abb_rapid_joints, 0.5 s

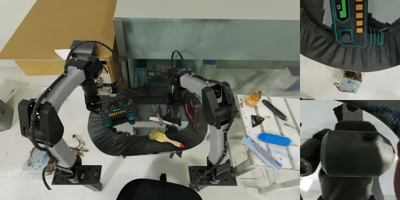R joints 23 119 87 -58 0 22, 359 -161 36, 0 1 -100, 1 -100 -1, 43. L joints -14 97 87 -80 -1 60, 293 238 160, 0 1 -100, -96 -28 0, 93. Camera -163 -11 872, 56 -1 -83, 0 -100 1
T_ROB_R: MoveAbsJ [22.6,118.7,87.0,-57.9,-0.2,22.2], vmax, fine, tool0;
T_ROB_R: g_MoveTo 42.7;
T_ROB_L: MoveAbsJ [-14.2,97.0,86.8,-80.3,-0.5,59.6], vmax, fine, tool0;
T_ROB_L: g_MoveTo 92.8;

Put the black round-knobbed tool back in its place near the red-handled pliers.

T_ROB_R: MoveAbsJ [16.7,110.5,82.3,-62.5,-0.3,16.4], vmax, fine, tool0;
T_ROB_R: g_MoveTo 35.2;
T_ROB_L: g_MoveTo 92.9;
